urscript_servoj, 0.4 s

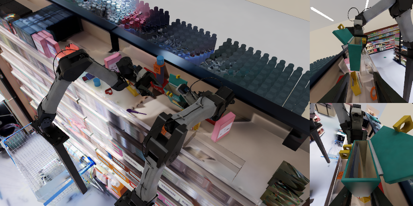R joints -4 109 94 -59 -64 -94, 410 -180 252, 19 89 -42, 94 -4 33, 36. L joints -23 128 74 67 70 2, 401 -44 230, -6 -99 9, -97 4 -25, 54. Camera -190 -532 1023, 50 42 -75, 64 -77 0
servoj([-0.0769, 1.9079, 1.6434, -1.0298, -1.1224, -1.6358]) # right
rq_move(155) # right
servoj([-0.4098, 2.2326, 1.2969, 1.1730, 1.2136, 0.0297]) # left
rq_move(105) # left

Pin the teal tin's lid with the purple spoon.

servoj([-0.0632, 1.7203, 1.4792, -0.6414, -1.0549, -1.4857]) # right
rq_move(255) # right
servoj([-0.4171, 1.8868, 1.1259, 0.3658, 1.0643, 0.6217]) # left
rq_move(104) # left
